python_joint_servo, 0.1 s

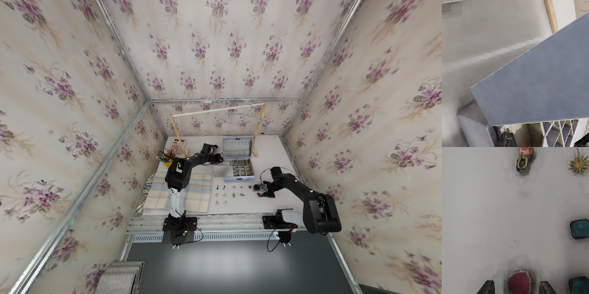R joints 2 74 33 -49 -30 -90, 168 -212 33, -2 50 -87, 100 4 0, 35. L joints -20 118 73 -6 42 -27, 419 32 66, 22 -78 -58, -25 -62 74, 0. Camera -124 59 886, 64 -1 -77, -2 -100 0
right.servo_j([0.035, 1.298, 0.573, -0.852, -0.532, -1.575])
right.gripper.move(0.035)
left.servo_j([-0.352, 2.051, 1.278, -0.106, 0.727, -0.474])
left.gripper.move(0.000)

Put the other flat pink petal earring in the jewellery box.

right.servo_j([0.046, 1.346, 0.532, -0.755, -0.525, -1.555])
right.gripper.move(0.036)
left.servo_j([-0.355, 2.064, 1.278, -0.127, 0.708, -0.472])
